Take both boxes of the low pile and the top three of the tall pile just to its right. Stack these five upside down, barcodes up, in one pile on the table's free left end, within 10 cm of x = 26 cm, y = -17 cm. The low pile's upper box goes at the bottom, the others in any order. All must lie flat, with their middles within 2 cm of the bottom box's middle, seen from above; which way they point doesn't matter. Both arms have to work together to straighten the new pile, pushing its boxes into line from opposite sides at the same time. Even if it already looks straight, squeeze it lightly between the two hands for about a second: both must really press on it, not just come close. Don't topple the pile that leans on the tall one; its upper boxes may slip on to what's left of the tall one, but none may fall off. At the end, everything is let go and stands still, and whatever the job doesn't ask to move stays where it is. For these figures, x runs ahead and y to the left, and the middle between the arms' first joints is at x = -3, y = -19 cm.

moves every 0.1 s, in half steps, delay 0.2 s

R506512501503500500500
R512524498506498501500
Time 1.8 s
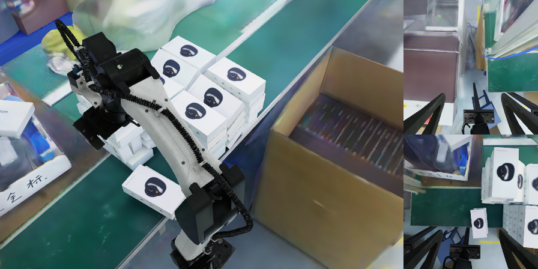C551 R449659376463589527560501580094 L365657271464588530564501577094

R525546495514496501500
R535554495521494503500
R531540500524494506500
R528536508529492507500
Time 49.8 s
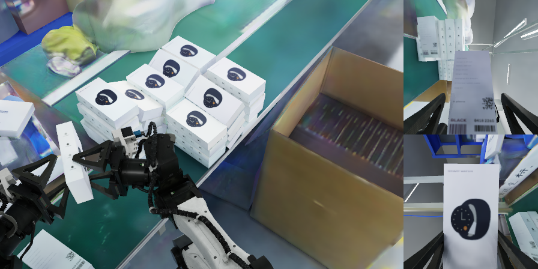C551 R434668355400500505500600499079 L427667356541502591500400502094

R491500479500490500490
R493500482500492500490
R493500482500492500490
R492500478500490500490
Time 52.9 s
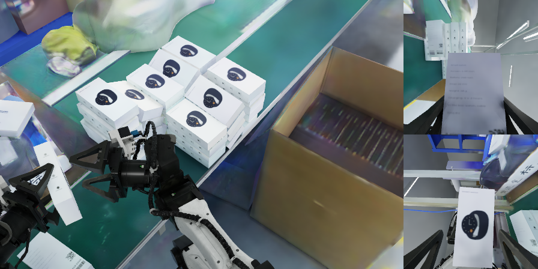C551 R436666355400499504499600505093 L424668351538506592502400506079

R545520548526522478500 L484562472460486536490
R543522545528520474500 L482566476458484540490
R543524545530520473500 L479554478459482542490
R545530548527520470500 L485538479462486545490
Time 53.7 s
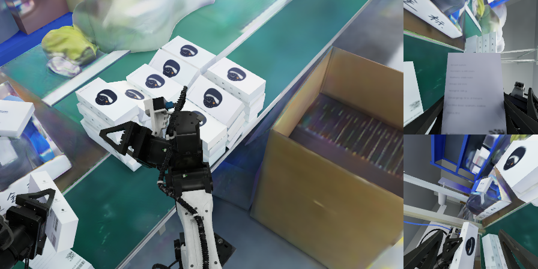C551 R451664374407511536525589538093 L420681341516547587533414540079

R560544544521520459500 L481532474465484545490
R564546543520520458500 L478532474465484545490
R566546542520518455500 L475538474462482545490
R570552538517516455500 L475542474459482544490
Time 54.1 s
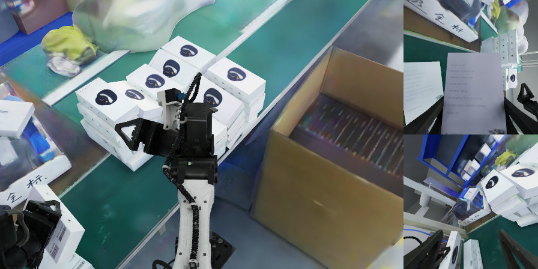C551 R460666382415520549545576548093 L419687337500563578546431556079

R572554534516514453500 L475548476459482544490
R575558528514512452500 L474554475456480544490
R577558524513510450500 L473556470455480545490
R580560522510508450500 L471550472457480546490
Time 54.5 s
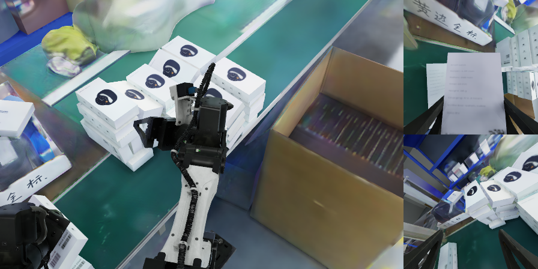C551 R471670390426530561565556551093 L417692333481572566554451569079

R582560518508506450500 L473546470460480543490
R558550507503502463500 L475532476470484533490
R557552502500500466500 L478528479475486526490
R561556501499498464500 L480524483478486521490
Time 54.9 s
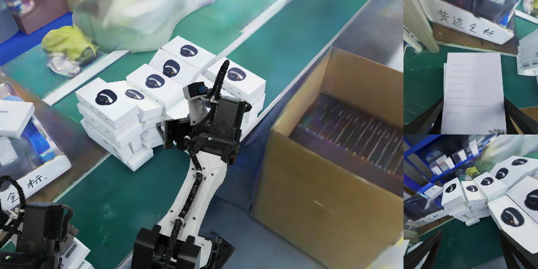C551 R484676396439541568580533551093 L415700330464578551557475578079

R557552500496500470500 L486522486481488518490
R560556497494498468500 L491524489482492515490
R563558495496496467500 L493524488482492513490
R563554495494496471500 L494524489482494510490
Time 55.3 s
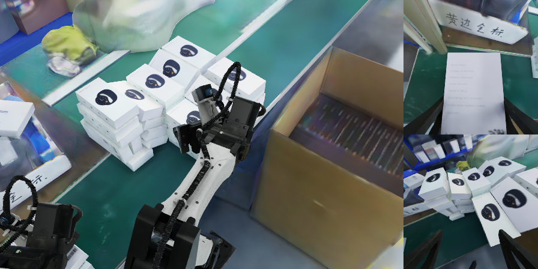C551 R494682399448548571585516551093 L413703328456578545556484582079

R563560492494494471500 L495524491484494508490
R564562489491492471500 L495524491484494508490
R567562486491492471500 L495524491484494508490
R562570487488490476500 L495526491484494508490
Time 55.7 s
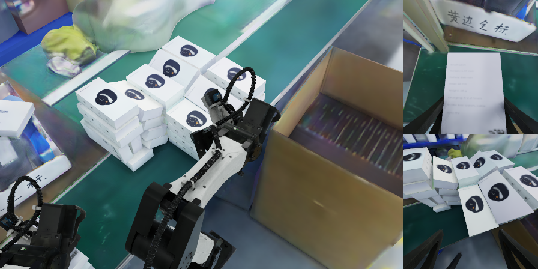C551 R505688400457555572585499552093 L412705328454578542556488582079

R557574487486490483500 L496526493484494508490
R552576488484490487500 L496524493484494508490
R536580493481490495500 L496524493484496508490
R523576499480488501500 L497524490484496508490
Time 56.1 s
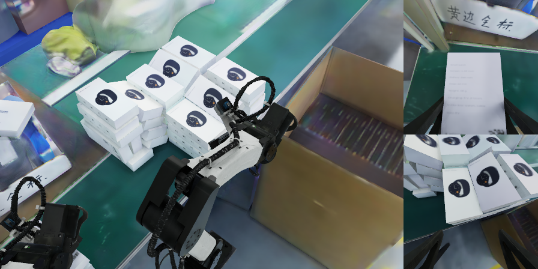C551 R517697401464563569582487555093 L412708328454579540555491583079

R514570501479490507500 L497524490484496508490
R506550498485494507500 L497520490485496507490
R493538498488494510500 L497520490485496507490
R485534497487494513500 L497520490485496507490
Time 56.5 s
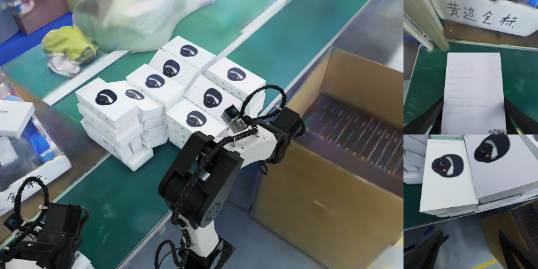C551 R522707403462569562579489561093 L412710328454580538555493583079

R480536498484494516500 L497520490485496507490
R476536496484494516500 L497520490485496507490
R472532495484496516500 L497518490485496507490
R472526492486496514500 L497518490485496507490
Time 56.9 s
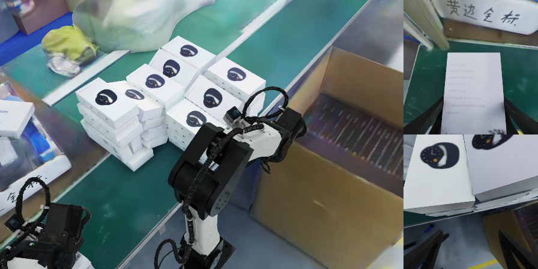C551 R522711405460570559577491563093 L412711328453581537555494583079

R471522490486496514500 L497518490485496507490
R470520491487496513500 L497516490485496507490
R471520490487496513500 L497514490486496509490
R476520486487498513500 L497514490488496507490
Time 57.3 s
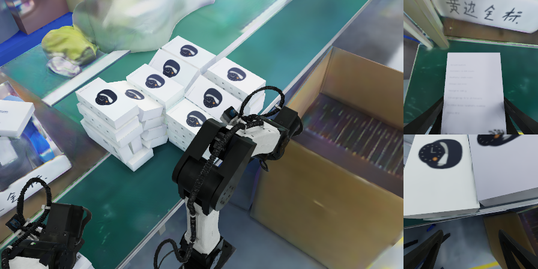C551 R520713406457571556575493566093 L412712328453581536555495583079

R482520484487500513500 L497514490488496507490
R484518484487500513500 L497514490488496507490
R484518484487500513500 L497512490487496506490
R483516483487500513500 L497510487490496503490
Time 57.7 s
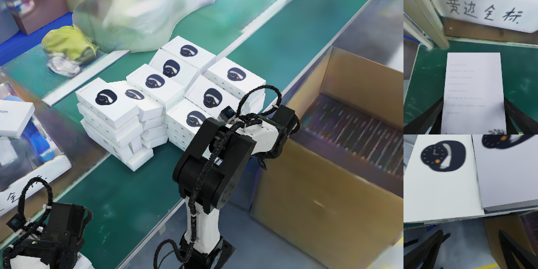C551 R519713407456571556574493567093 L412712328452581535555496583079

R484514484489500512500 L497510487491498502490
R484508484491502510500 L497508487493498501490
R486506486492502509500 L497508490
R488504489495500507500 L498508491
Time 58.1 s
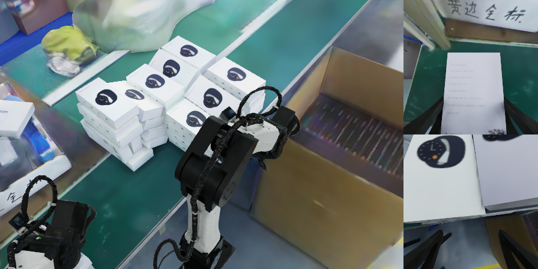C551 R519715407455571554574496567093 L412712328450580533554499584079

R491502492495500507500 L498508491
R492502494 L498506491
R495502497 L499506493
L499506493
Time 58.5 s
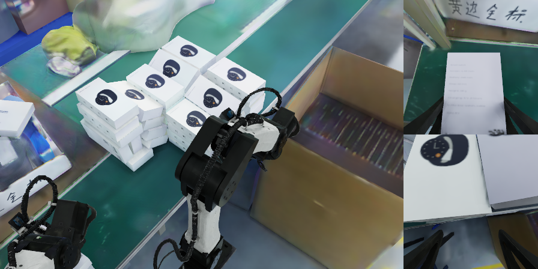C551 R518715405454572552574499567093 L412713328450581532554500584079

L499506493
L499506493
L499506493
L501506494
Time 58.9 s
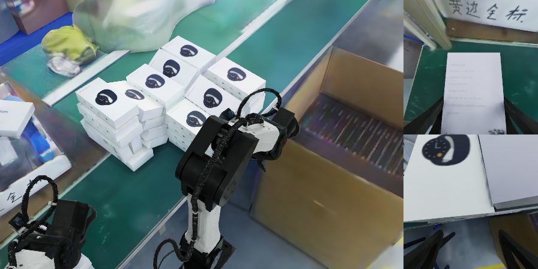C551 R517715405453572552574500567093 L412713328450581532554500584079

L501506494
L502504496
L502506496
L502504496
L502504496
L502504496
L500504497
L502504496
R488500502502496499500 L500504497499500498516
R478500505502494499500 L500504497499500498516
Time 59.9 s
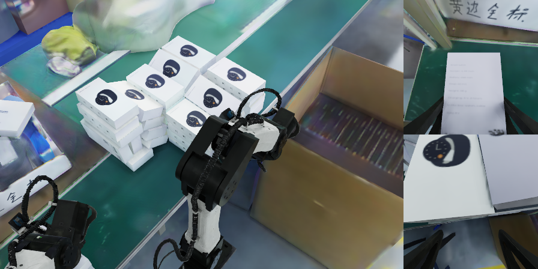C551 R517715405452571552574500567093 L412713328450581531554501584079

R467500507502490499500 L502504499500500500512
R464500507502488499500 L500496510507500499500
R470498507502488499500 L500488513510500500500
R477498506503490497500 L500484513513500500500
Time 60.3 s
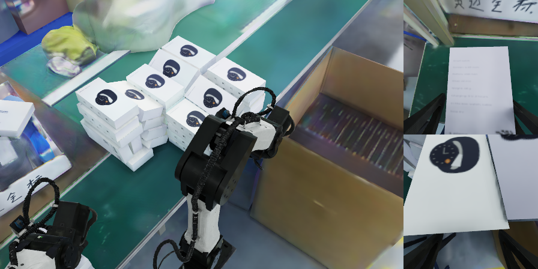C551 R513715406450571549571501570093 L412714325450582527554505584094

R485498504503494497500 L500474513514500498500
R493498504 L500464513517500499500
R495498504 L499444514524500498500
R497498503 L500426516530500499500
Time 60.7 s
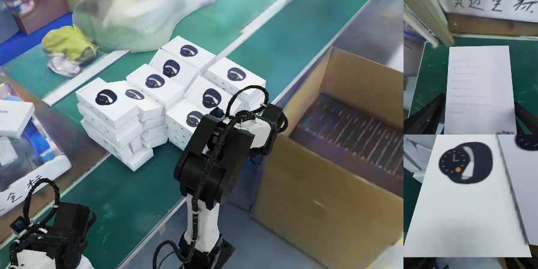C551 R510715406448571547568502573093 L412715325450582528554505584094

R497498503503498497476 L500410516534500498500
R497498503503498497476 L500404518537500498500
R498498504503498497487 L500412516534500498500
R500498503503498497491 L499420514532500497500
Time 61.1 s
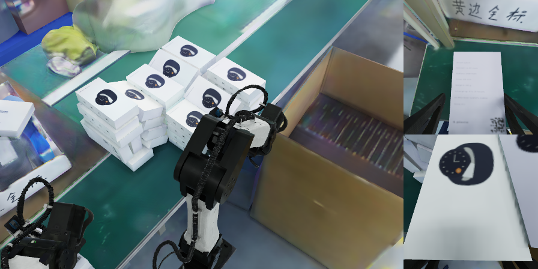C551 R509715406448571547568502573081 L412709325451581533554498584094

R506498495503498497491 L499432514527498498500
R513498487503498497491 L499440514524500498500
R524498472 L500450516520500499500
R532498463 L500454516520500499500
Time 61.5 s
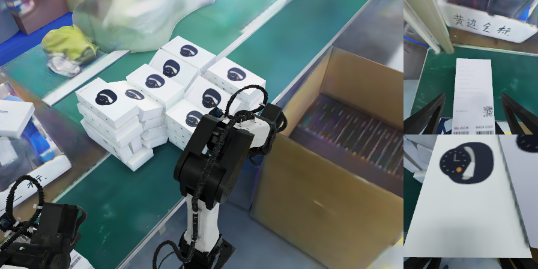C551 R509715406448571547568501573079 L412702325452578540554491584094

R532498460 L502456514518500500500
R532498460 L500456516518500500500
R527498464 L500456516518500500500
R526498465 L499456514518498500500
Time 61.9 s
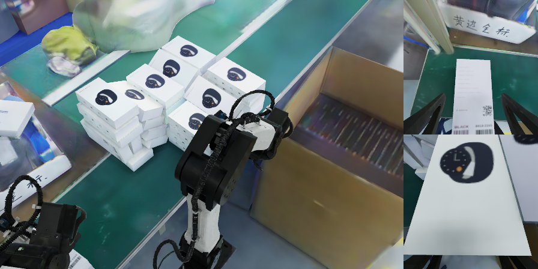C551 R512715403447570548567500574079 L412702325452578540554490584094

R526498468 L499460514517498499500
R524498472 L499470514514498498500
R524498472 L499480514510498500500
R525498474 L500486516508500501500
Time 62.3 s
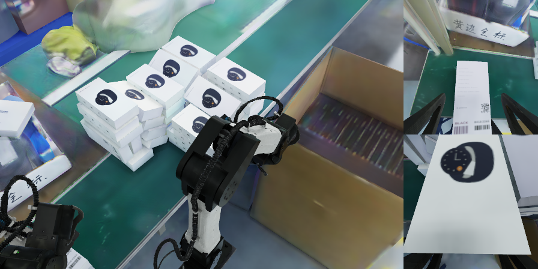C551 R515715400447570548567499575079 L412698325452577543554487583094

R524498475 L500488513508500501500
R519498482 L499490511
R515498487 L498492507
R514498489 L498494504
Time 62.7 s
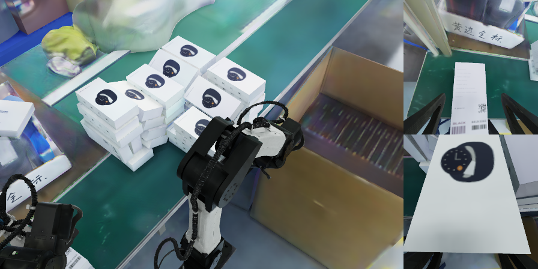C551 R517715398447570548566499575079 L412697327453575545554484583094

R514498489 L498496501
R514498489
R514498491
R510498497
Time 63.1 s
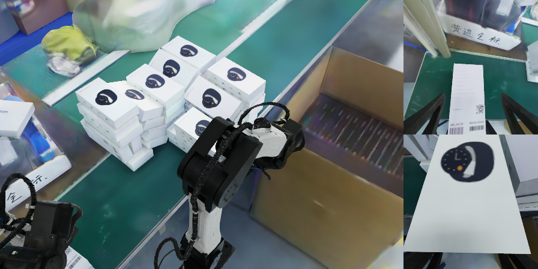C551 R517715397447570548566499575079 L412696327452574547554483583094

R507498499
R504498502
R505498503
R504498505
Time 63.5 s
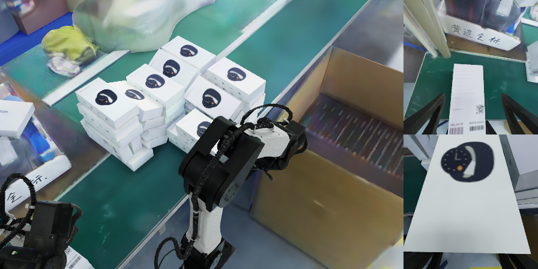C551 R518715396447571547566501575079 L412696327452574547554483583094

R504498505
R504498505
R504498505
R503500503
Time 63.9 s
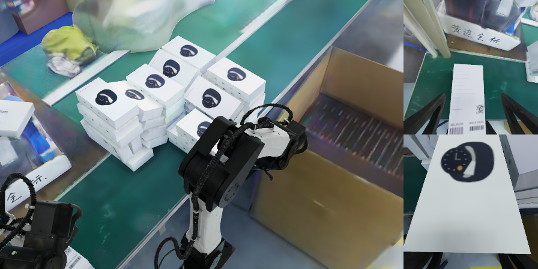C551 R518715396447571546566501575079 L412696327452574547554483583094

R503500503
R503500503
R503500503
R503500503
R503500503
R503500503
R503500503
hold
R503500503
hold
R503500503502500499515 L500500500
R501500502500500500515 L500498500500500497500
R495494504500500500512 L501496502502500496500
R484490503 L503494503505502493500
R471478509494500502500 L505492506508502491500
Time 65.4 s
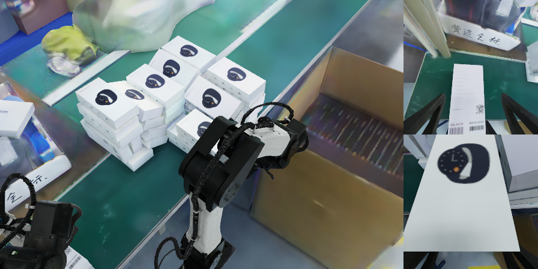C551 R519715397449571548566498575093 L412696327452574547554483583094

R463462518492502499500 L506492508511504488500
R452450524493500498500 L509494511513504484500
R451442525495502497500 L510496512514506483500
R459452516494504499500 L512500511515506480500
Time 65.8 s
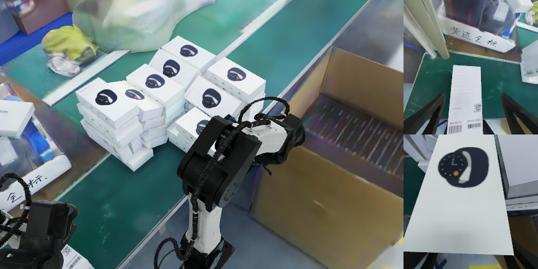C551 R517713399449572546566499575093 L412693328454573550553478582094

R464462509493504501500 L515504511516508479500
R474476500491504502500 L516506510518508478500
R481484495493502504500 L517506512519508476500
R484488490494502502500 L517502514519510476500
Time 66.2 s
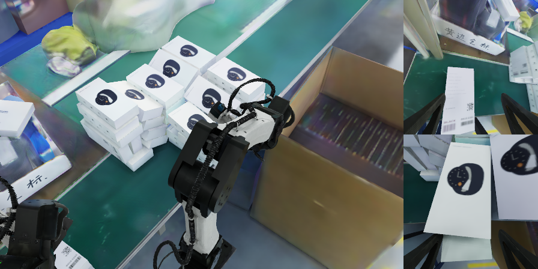C551 R513707404451574546567497575093 L413690330459571558552466578094

R483490488 L517500517520508473500
R483490488495500504476 L517500517520508473500
R483490488497498503477 L520500517521508472500
R484486487497498503487 L521500516522510474500
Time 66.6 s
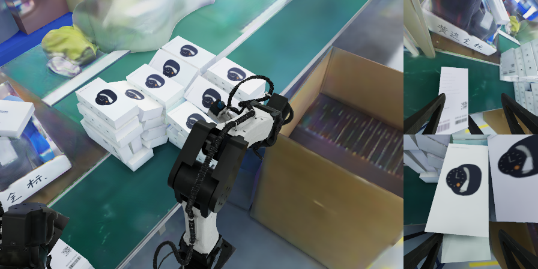C551 R512706404452574546568498574088 L413687331467568565551455573094

R487486485 L521498516522510474500
R485474473 L521496519524508472500
R485462463 L521492522524508472500
R479444453498502504500 L521494519522508474500
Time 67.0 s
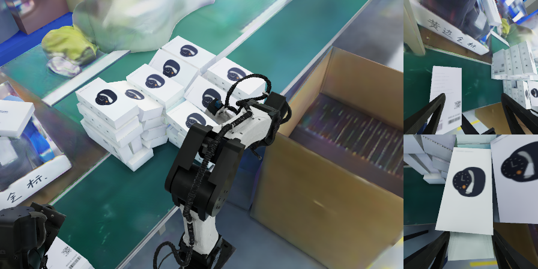C551 R511704403451575545567499574070 L414685332474564573548444567094

R474434446497504505500 L520494517522510474500
R472442448496502508500 L520496515519508476500
R466444450493508514500 L518496516518508478500
R461446449491512520500 L518496516516508479500
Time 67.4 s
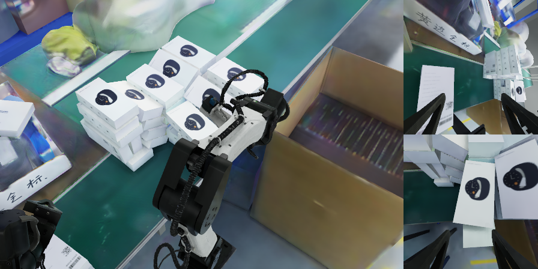C551 R507695397452574547567497574070 L415683334480558579544433560094

R454438450492514525500 L517496514517508480500
R446432454493516529500 L517496512519508479500
R439432457492520535500 L519494513519510479500
R438438460491520539500 L517492514519510479500
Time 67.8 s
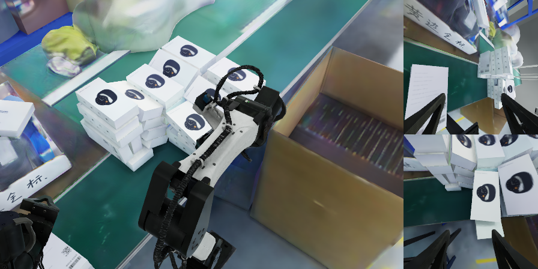C551 R502686390452573548571500570070 L416681336485554583540427555094

R432440462489520543500 L517490514521510478500
R428440463487518547500 L519490513521510478500
R436450470489514543500 L519492513519510479500
R435452468487514547500 L520488515521510478500
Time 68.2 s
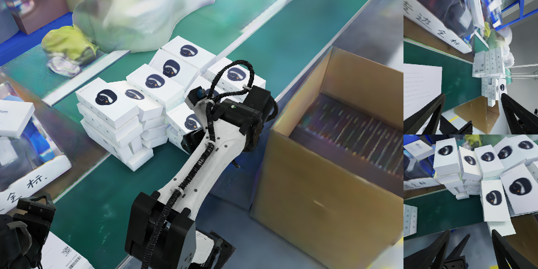C551 R494676384448567552577512562070 L416680337490549587536420549094

R432452468485514551500 L520486515522510476500
R446462475487510544500 L517490512517510480500
R441464473484508547500 L517486512520510481500
R436468473480506551500 L519484513523510478500
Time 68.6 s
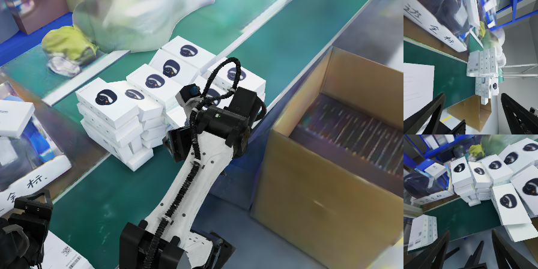C551 R485668378440559554578528556070 L417678338494543590531415542094

R426472468476502556500 L519484513525510477500
R425478466473502559500 L519480513526512475500
R429484473470500558500 L520476515528512474500
R432486481470498558500 L520478515528512474500
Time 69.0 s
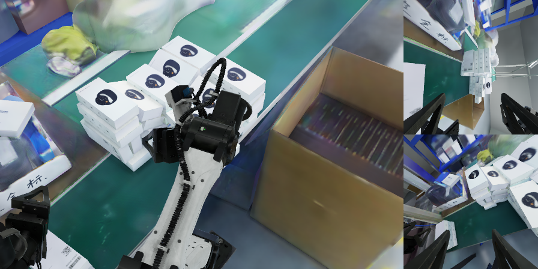C551 R474663372430549551571548552070 L418676340498535594525410535094

R434488487471496556500 L521480516528514474500
R437488490471494553500 L521482516526514475500
R439490496468492550500 L520486517526514475500
R441490497469492547500 L519492520522514476500
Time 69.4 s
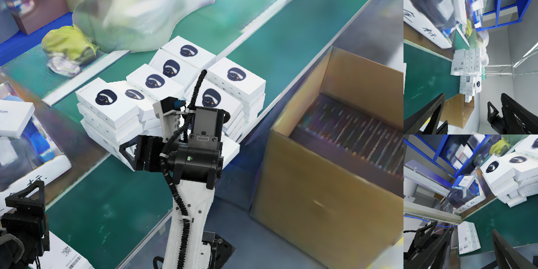C551 R462662364417536542554571545070 L419671341502523597516404522094

R439494499469490544500 L519500526521514478500
R440494500470488543500 L518500532517514480500
R443498503469490538500 L520504533516512482500
R444500508471490537500 L521504535513512484500
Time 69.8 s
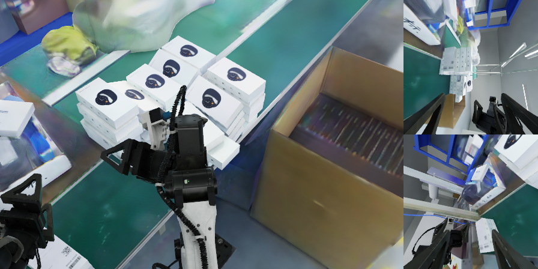C551 R452663358407524528532589532070 L420668344506512599508401511094

R463492515485498526500 L519500526511512488500
R467492517488500523500 L518496524511510491500
R469490516491500520500 L519490526511512491500
R464504509488496520500 L520490527509512492500
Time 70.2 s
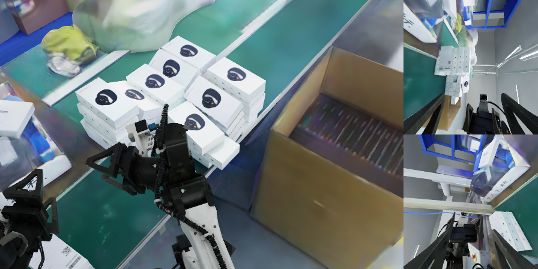C551 R444665355402514514516597516070 L420669348506508599503400508094

R474506516492500515500 L520490525509512495500
R478504521496502514500 L521490522509512495500
R481502521497502513500 L524492522509512495500
R480506517499500511500 L524494522507512496500
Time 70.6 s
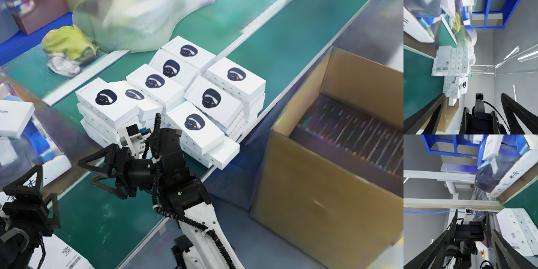C551 R439666353401508507508599507070 L420669350506506600501400506094

R482508515499500511500 L524494522506512495500
R483506514500502510500 L525494521505512496500
R483506511500502510500 L524494522506512498500
R483506511499502511500 L525498524505512496500
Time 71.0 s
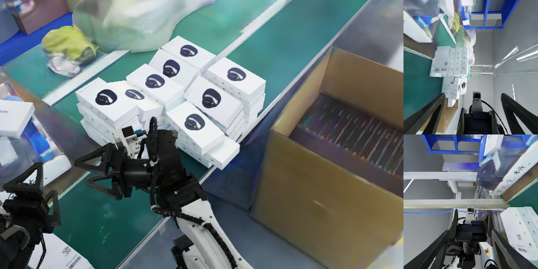C551 R437666353400504503504600501070 L419668352506505600501400505094

R487508516502504509500 L525502521505512496500
R493506519504508507500 L524502516505512496500
R497502518508508506500 L524500514505510496500
R498502517509508505500 L524498514505510496500
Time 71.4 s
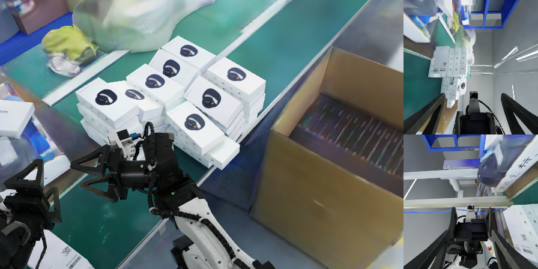C551 R435667352400502499502600497070 L419668353507505600500400505094

R498506517508508504500 L523498512505510496500
R498508517507508502500 L521498513505510496500
R499506514507508502500 L519500510504510499500
R499500511507506502500 L515498506504508499500
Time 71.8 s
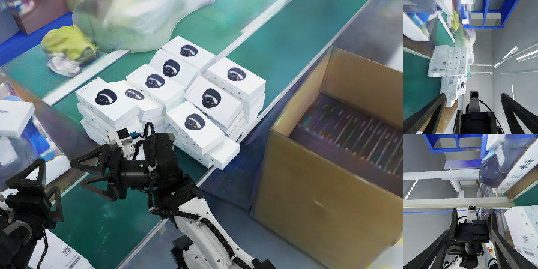C551 R434667353400501500501600498070 L420668354508504600500400504094

R499496506507504502500 L510496502503506500500
R500496503 L506496501
hold
hold
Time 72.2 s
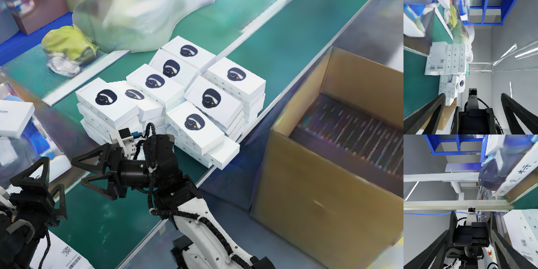C551 R434667354400500503500600499070 L422668355511502599499400503094

hold
hold
hold
hold
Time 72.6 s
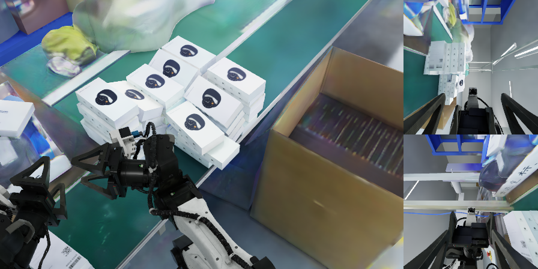C551 R434667354400499504499600501070 L423667355512502599499400502094

R504500502502502499524
R508500506506504498524
R518498516513510494513
R526496525519516489500
